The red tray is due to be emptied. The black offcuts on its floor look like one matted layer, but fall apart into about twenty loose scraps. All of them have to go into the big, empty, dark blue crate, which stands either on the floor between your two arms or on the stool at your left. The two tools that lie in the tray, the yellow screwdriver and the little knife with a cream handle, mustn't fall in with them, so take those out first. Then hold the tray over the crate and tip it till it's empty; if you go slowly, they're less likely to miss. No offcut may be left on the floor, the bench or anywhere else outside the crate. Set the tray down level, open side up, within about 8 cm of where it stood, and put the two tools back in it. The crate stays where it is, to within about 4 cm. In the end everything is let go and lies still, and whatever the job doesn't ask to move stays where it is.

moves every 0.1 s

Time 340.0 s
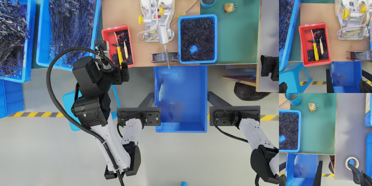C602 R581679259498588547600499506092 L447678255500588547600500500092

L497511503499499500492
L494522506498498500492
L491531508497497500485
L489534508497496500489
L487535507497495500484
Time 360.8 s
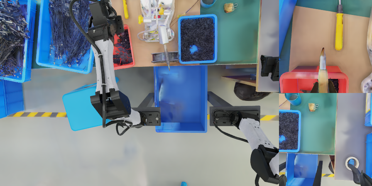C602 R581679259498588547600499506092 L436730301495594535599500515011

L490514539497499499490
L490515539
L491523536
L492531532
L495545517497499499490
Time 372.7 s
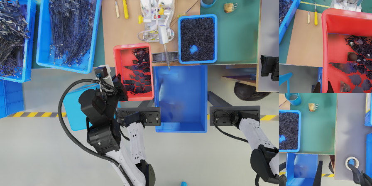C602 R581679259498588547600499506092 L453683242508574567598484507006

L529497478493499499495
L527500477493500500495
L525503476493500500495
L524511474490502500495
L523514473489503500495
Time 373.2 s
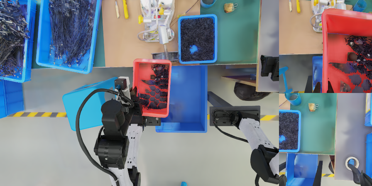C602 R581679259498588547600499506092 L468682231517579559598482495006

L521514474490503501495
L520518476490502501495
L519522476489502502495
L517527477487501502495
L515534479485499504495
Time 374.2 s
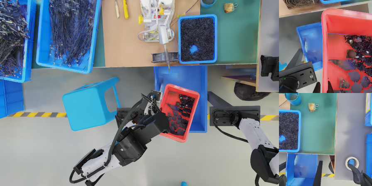C602 R581679259498588547600499506092 L490698209528593524595477480006

L516537478481491510495
L515535475480491510495
L515532470478490509495
L515529465476490509495
L512525462475490508495
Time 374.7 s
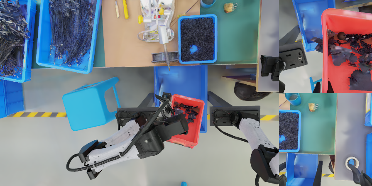C602 R581679259498588547600499506092 L498707198520598500598480491006

L510522460474489508495
L506519459473490508495
L504516458473491508495
L501515458472493508495
L499513458472495508495
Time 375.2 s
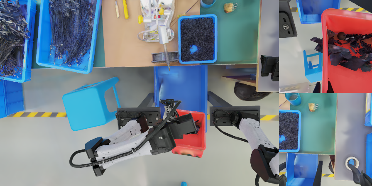C602 R581679259498588547600499506092 L502711184516594469599486507006

L499513459471497509495
L498512461471499508495
L499512464471500508495
L499511467471501508495
L501510472473502506495
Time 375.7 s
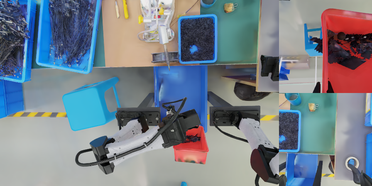C602 R581679259498588547600499506092 L504714173510580441599496512006

L502509475474502505495
L503509479475502504495
L504508481475502503495
L504508483476501503495
L505508484476501502495
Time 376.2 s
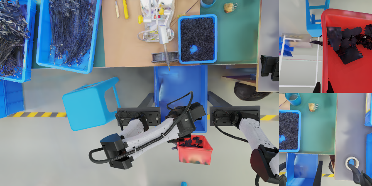C602 R581679259498588547600499506092 L508716168507562422599503511006

L505508485476500503495
L505508486476499503495
L506509486476498503495
L506509486476498503495
L506510487477497502495
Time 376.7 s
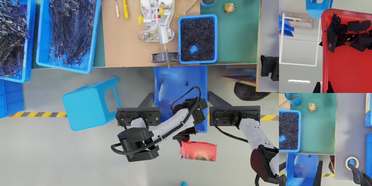C602 R581679259498588547600499506092 L513720164506540408599509510006

L505510487479497501495
L502508488482497501495
L500507489485497501495
L497506489487497501495
L495507489489498503495
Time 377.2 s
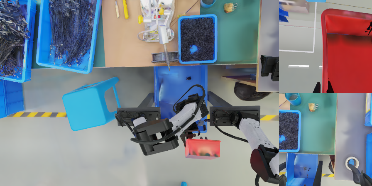C602 R581679259498588547600499506092 L517723163512523403599507514006

L494508489490499504495
L494509489490499505495
L491508489492500506495
L489506489494501506495
L488504490495502506495
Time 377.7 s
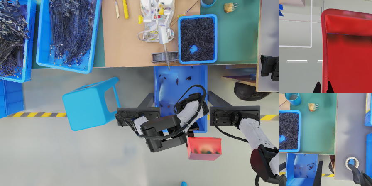C602 R581679259498588547600499506092 L519725162516516403598506517006

L487504490496503507495
L486505491496503508495
L486504491496503508495
L489504493497503506495
L493502496499502503495
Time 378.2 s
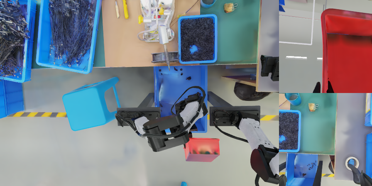C602 R581679259498588547600499506092 L517725160514514402598511515006

L496501498
L497501499
L498501499
hold
hold
L493494506508502500495
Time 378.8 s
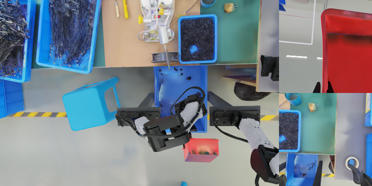C602 R581679259498588547600499506092 L516726160513514402598512514006

L486488512515504499495
L481483516522504499495
L480485519525502500495
L479489519527500502495
L479492520527499503495
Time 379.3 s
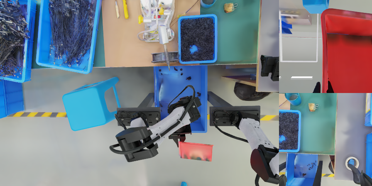C602 R581679259498588547600499506092 L508719165510540409599501511006

L480495521528497503495
L480496522528496502495
L484496525528495501495
L487496528528494499495
L491495531528493498495
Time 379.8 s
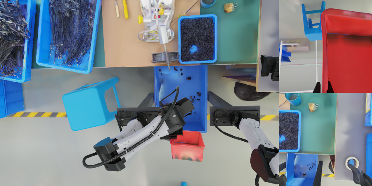C602 R581679259498588547600499506092 L501718172514568428599493513006

L492494533528493497495
L494491536528493496495
L494490538528493496495
L493488541528494496495
L492487542528494496495
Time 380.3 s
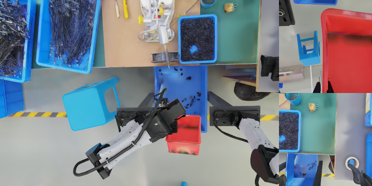C602 R581679259498588547600499506092 L498715183523585453597482516006

L490484544529494496495
L488481544529496495495
L486477545530497496495
L484475545530498497495
L480471545531498497495
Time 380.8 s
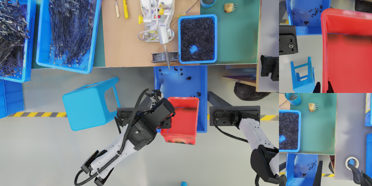C602 R581679259498588547600499506092 L494708199533594489594469515006

L477468544531498498495
L473464542532498500495
L469460541532498502495
L463458540531497505495
L460457540530497507495
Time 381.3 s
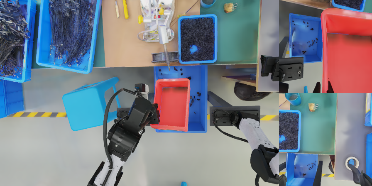C602 R581679259498588547600499506092 L483696215534590526592462512006

L460464536526498509495
L463469532523499510495
L466473530520500510495
L467476530518500509495
L466480531516500508495
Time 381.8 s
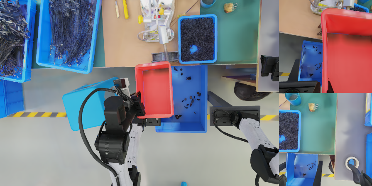C602 R581679259498588547600499506092 L469688227522585548594468514006

L466483531515500508495
L466488529513501508495
L466493527512501507495
L466498525510501506495
L466506522507501505495
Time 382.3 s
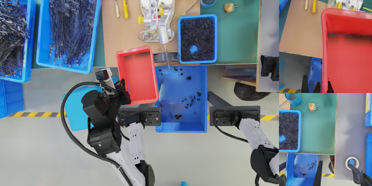C602 R581679259498588547600499506092 L454686239511578561595475516006

L466510521506502505495
L465511520506501505495
L466513519506502504495
L467515517505502504495
L468517516505502504495
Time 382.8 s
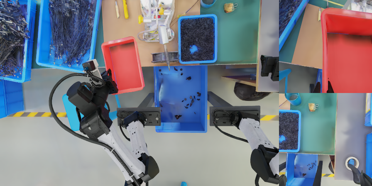C602 R581679259498588547600499506092 L438694248504575565596479517006

L469519516505502504495
L469521516504502504495
L470522515504502503495
L474525515504502503495
L479529515504502502495
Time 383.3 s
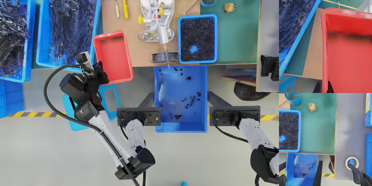C602 R581679259498588547600499506092 L426705255502574567597483516006

L483531515503502502495
L488532516
L492533517
L496534518
L499535518
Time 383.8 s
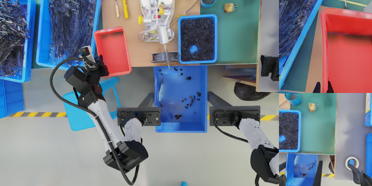C602 R581679259498588547600499506092 L422722263502572569598485513006

L498537516
L498536514500497499495
L498525509499497498495
L498521505499497498495
L496517504
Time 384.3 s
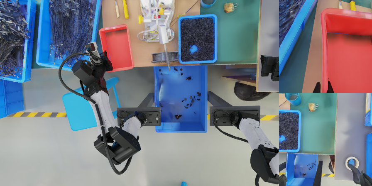C602 R581679259498588547600499506092 L422735268502573569598484513006

L497519503
L499518501
L499513502
L498509502
L497507503
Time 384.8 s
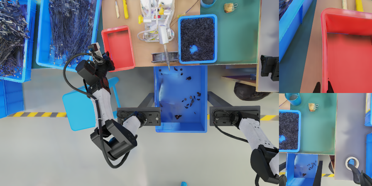C602 R581679259498588547600499506092 L422742267502573568598484514006

L497507503
L497507503
L497507503
L497506503
L497503503
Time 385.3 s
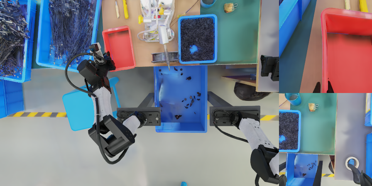C602 R581679259498588547600499506092 L422745268502573568598484514006

L497501502
L497498503
L497498503
L497498503
L497498503
L498498502
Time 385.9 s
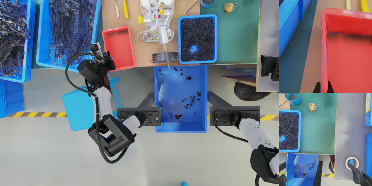C602 R581679259498588547600499506092 L422745268502573569598484515006

L498499502
L499499501
hold
hold
L499499501501500501527
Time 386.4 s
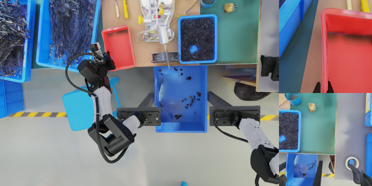C602 R581679259498588547600499506092 L422745268502573569597483515006

L499499501501500501527
L500500500500500500518
L501501498
hold
L501501499
L500489498
L500478497
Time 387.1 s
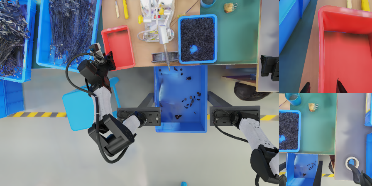C602 R581679259498588547600499506092 L423746267503575566597482516032

L497459502
L491443510505500505500
L493449524503501506500
L498463533500501506500
L503479539497500505500
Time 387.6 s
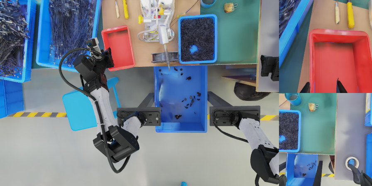C602 R581679259498588547600499506092 L425732272504575566598484513032

L504493539494498504500
L503499538492497504500
L502499539492496504500
L501497540493496504500
L501496541493496504500
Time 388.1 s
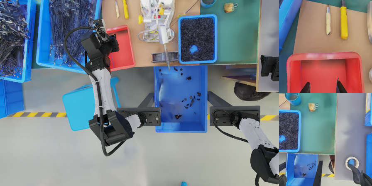C602 R581679259498588547600499506092 L431733287503583555598488513032

L502497541493496505500
L502497542494496505500
L503497541494497505500
L503498541493497504500
L503498542494497504500
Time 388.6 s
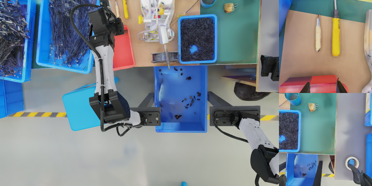C602 R581679259498588547600499506092 L436735301502589545599491513032

L503498542494497505500
L500497529497497504500
L499497527498497504500
L499497525497497504500
L500498528497498504500
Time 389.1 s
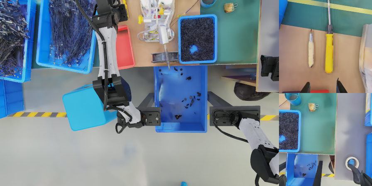C602 R581679259498588547600499506092 L440735313499593537599496515032

L500499521498499503500
L498499518499499503500
L497498515499498503500
L498498515500498503500
L499500514499499502500
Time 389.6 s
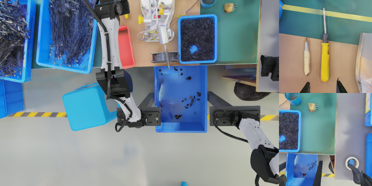C602 R581679259498588547600499506092 L442736319498594534599497515032

L499500513
L498500513499499502500
L498500512499499503500
L498499511
L497500508
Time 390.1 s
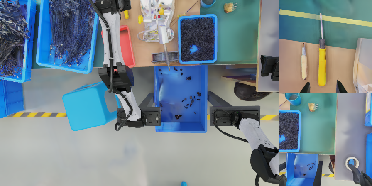C602 R581679259498588547600499506092 L443736322497595532599498514032

L496500505
L496500504
L496500503
L496500503
L497500503
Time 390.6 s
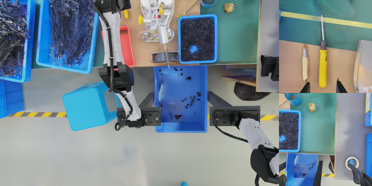C602 R581679259498588547600499506092 L442736323496595532599499515032

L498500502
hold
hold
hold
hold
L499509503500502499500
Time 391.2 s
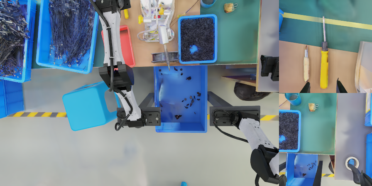C602 R581679259498588547600499506092 L442736323495595532599500515032

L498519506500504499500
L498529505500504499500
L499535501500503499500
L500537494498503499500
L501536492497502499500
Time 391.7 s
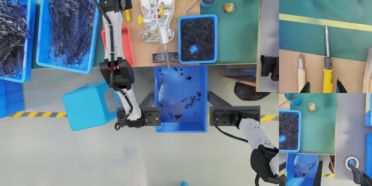C602 R581679259498588547600499506092 L442746326495594534599501514032

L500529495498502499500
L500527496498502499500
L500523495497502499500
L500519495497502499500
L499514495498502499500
